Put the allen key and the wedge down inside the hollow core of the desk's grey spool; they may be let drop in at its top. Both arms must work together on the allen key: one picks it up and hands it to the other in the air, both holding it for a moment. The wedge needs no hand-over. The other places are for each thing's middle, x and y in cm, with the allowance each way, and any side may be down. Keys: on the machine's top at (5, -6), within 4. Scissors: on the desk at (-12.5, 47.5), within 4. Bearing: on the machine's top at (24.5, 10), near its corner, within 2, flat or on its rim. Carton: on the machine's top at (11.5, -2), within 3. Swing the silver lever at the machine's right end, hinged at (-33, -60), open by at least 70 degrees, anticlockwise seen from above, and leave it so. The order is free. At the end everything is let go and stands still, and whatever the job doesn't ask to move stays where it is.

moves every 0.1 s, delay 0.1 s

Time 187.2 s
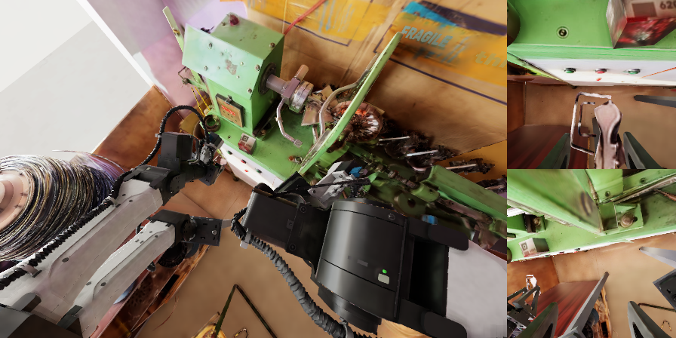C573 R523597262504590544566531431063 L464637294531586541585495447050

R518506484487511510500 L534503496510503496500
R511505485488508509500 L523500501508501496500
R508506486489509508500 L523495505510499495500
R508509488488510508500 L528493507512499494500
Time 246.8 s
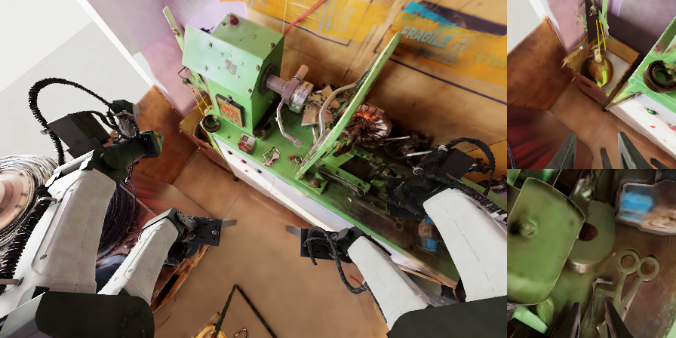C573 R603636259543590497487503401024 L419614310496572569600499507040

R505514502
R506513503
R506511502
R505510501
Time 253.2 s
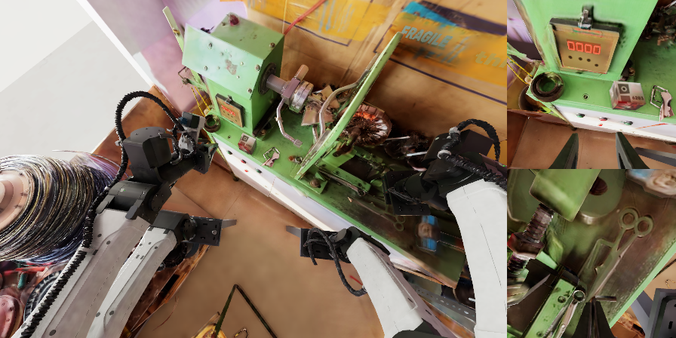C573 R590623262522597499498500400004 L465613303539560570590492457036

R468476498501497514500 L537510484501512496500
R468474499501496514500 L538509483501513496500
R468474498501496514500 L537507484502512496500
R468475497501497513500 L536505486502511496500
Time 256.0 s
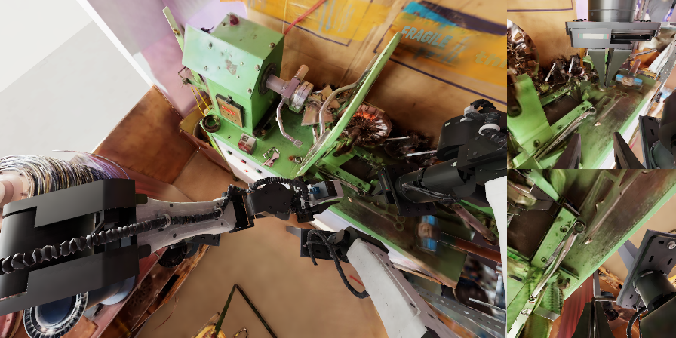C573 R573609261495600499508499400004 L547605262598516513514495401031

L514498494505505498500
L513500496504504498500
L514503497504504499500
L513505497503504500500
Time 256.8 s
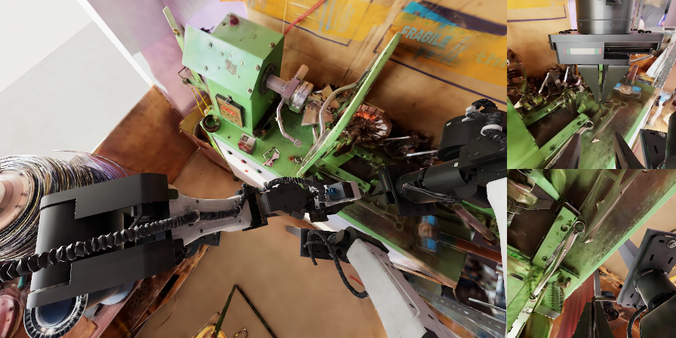C573 R572609262495600500507500400004 L555604262599513511511497401031

L506506497503503501500
L504508497502503502500
L503509498502502502500
L503508498502502502500
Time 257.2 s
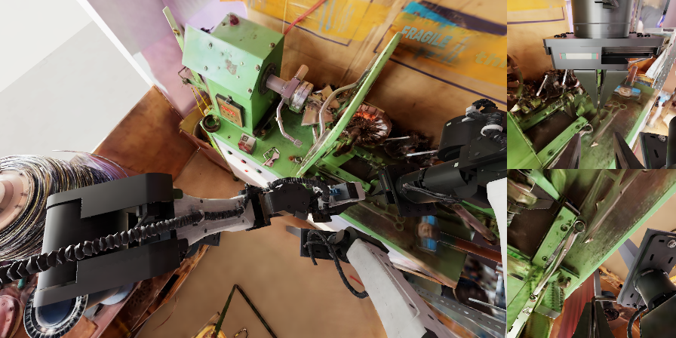C573 R572609262495600500507500400004 L556603261599512510511497401031

L503508498502503502500
L503509498502502502500
L503508498502502502500
L502509498502502502500
L502509498502502502500
L502509498502502502500
L502509498502502502500
L502509498502502502500
L502507498502502501500
L502502498
L501498499
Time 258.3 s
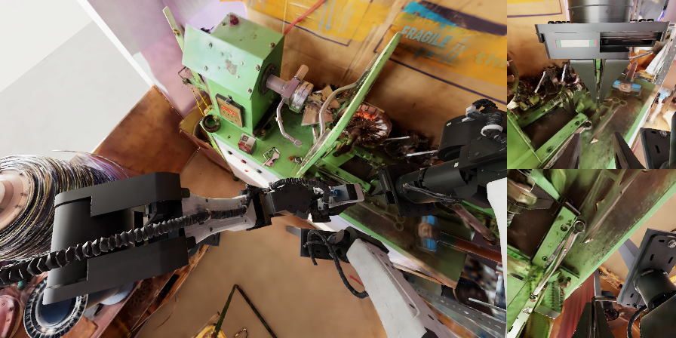C573 R572609262495600500507500400004 L556606261599514509510498400031

L501497499
L501497499
L501497499
L501498499
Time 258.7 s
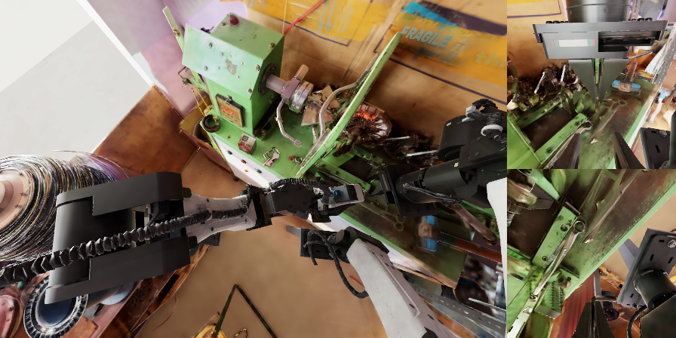C573 R572609262495600500507500400004 L556606261599514509509499400031

L501498499
L501498499
L501498499
L501498499
L501498499
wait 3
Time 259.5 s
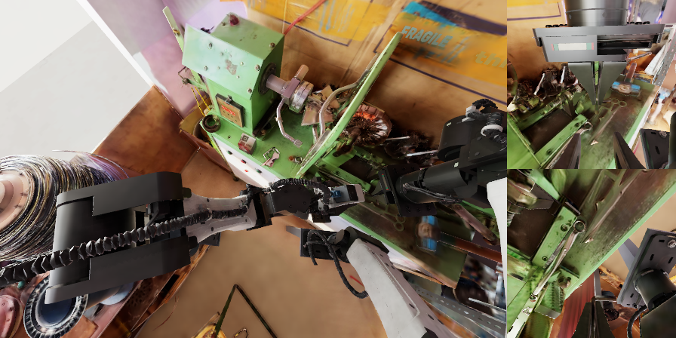C573 R572609262495600500507500400004 L557605261599513509509499400031

hold
L508501500
L514501501
L515501501
L512502501500501500500
L509503501
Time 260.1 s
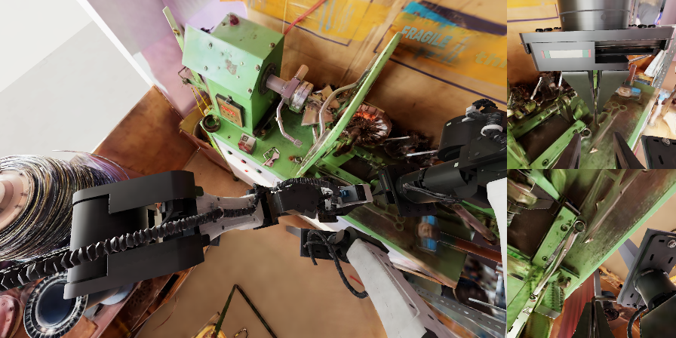C573 R572609262495600500507500400004 L561605261599512508508499400031

L509504501
L508503501
L506502501
L506503500
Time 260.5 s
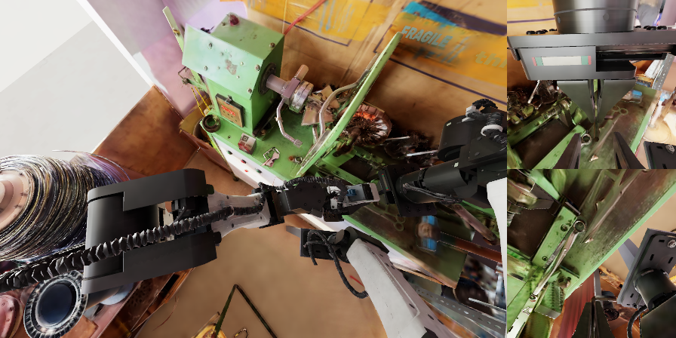C573 R572609262495600500507500400004 L564605261599511507507499400031

L506505501
L506506500
L503507501
L501506500
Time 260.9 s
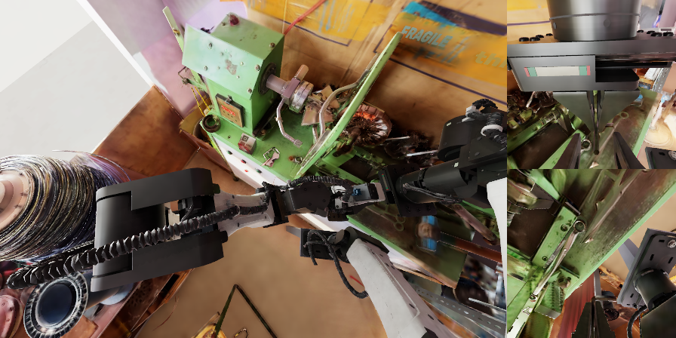C573 R572609262495600500507500400004 L566604261599510507507499400031

L500506500
L499506501
L499506501
L499507501
L499507501
L499506501
L499506501
L499507501
L499507501
L499506501
L499506501
L499507501
L499506501
L499507501
L499507501
L499507501
L499506501
L499506501
L499506501
L499506501
L499506501
L499506501
L499506501
L500504501
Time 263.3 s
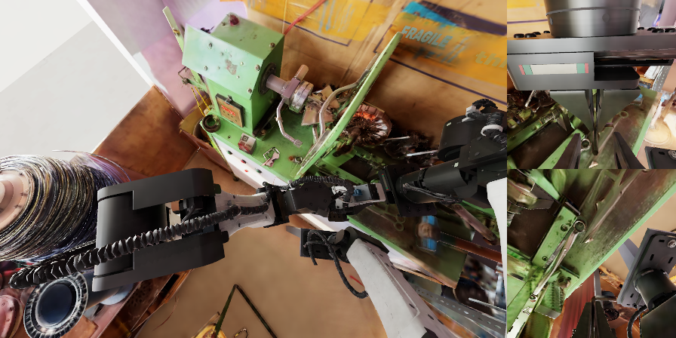C573 R572609262495600500507500400004 L566605261599512507507499400031

L500503501
L500502501
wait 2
L500501501500500500494
L500501501500500500494
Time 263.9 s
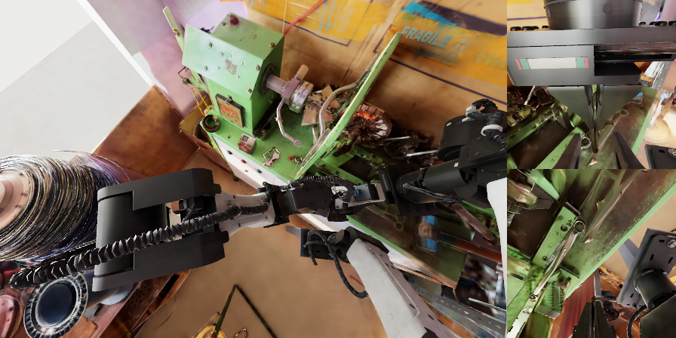C573 R572608262495600500507500400004 L566606261599512507507499400028

L500501501500500500488
L500500501500500500488
L500500501500500500489
L500500501500500500492
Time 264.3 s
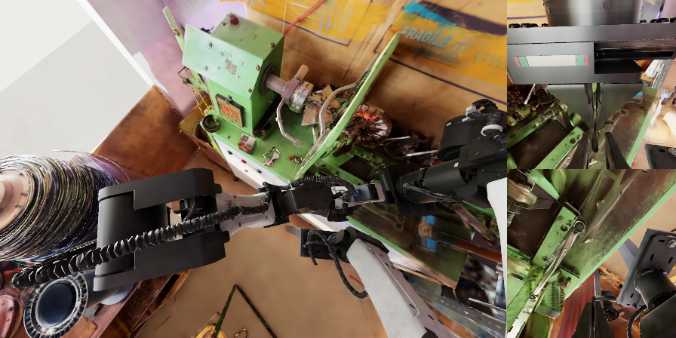C573 R572608262495600500507500400004 L566606261599513507507499400012

L500500501500500500493
L500500501500500500495
hold
hold
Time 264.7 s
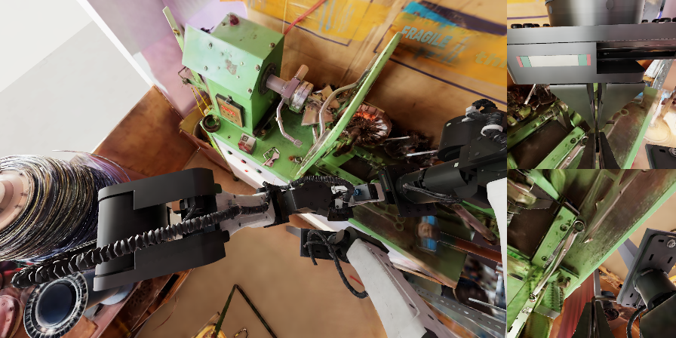C573 R572608261495600499507500400004 L566606261599513507507499400004

hold
L500500500500500500504
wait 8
R500500500500500500518
R500500500500500500518
R500500500500500500512
hold
hold
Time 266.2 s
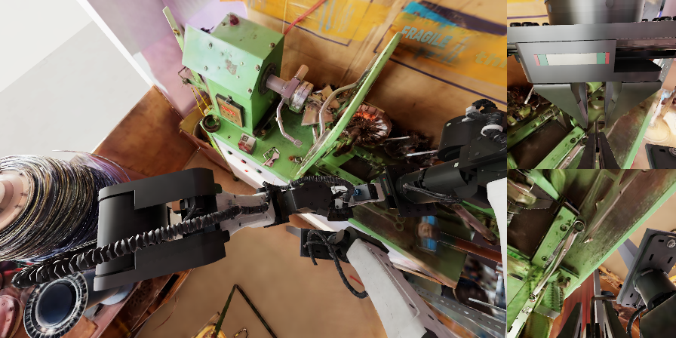C573 R572608261495600499507500400020 L566606261599513507507499400004

hold
R504491501
R508482501
R515480501
R519485496497499502500
R515497494495501503500 L486503499
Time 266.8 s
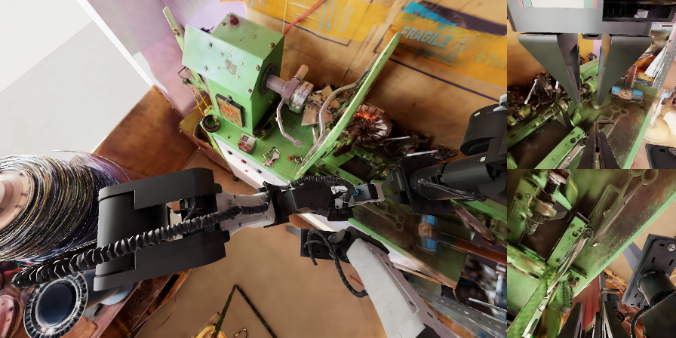C573 R577602264498600505504505400020 L566606261599513507507499400004

R511504494495502503500 L471507498
R505506495496502503500 L468508497
R501511497497507502500 L462501500498498500500
R497516498498511502500 L461487506497496497500
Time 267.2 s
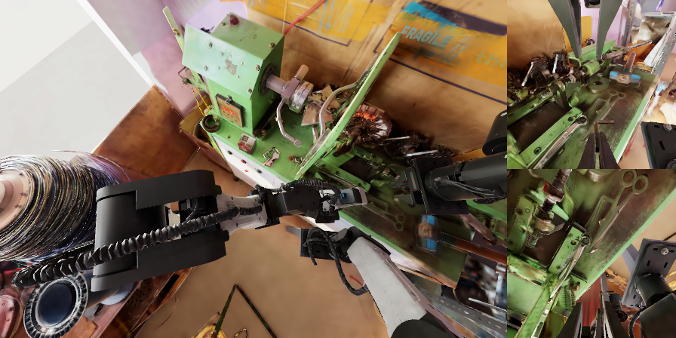C573 R580602263498600504500504400020 L560614260598520506507498400004

R496519499498513502500 L462483507496496496500
R496521499499515502500 L460487510493494499500
R495520501501517500500 L458495512489493503500
R495520502501517500500 L456501512487492507500
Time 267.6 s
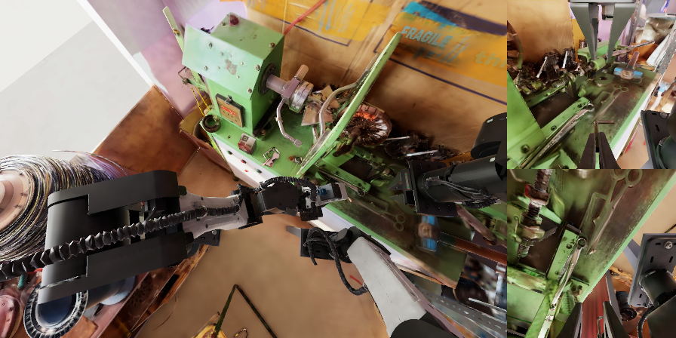C573 R580606262497600502488502401020 L549611263597520510511496401004

R494520502502518500496 L455507513485491509500
R495521503502518500500 L453515512483491511500
R495521502501518500500 L454522511483491512500
R495520503502518500500 L453525511483490513500
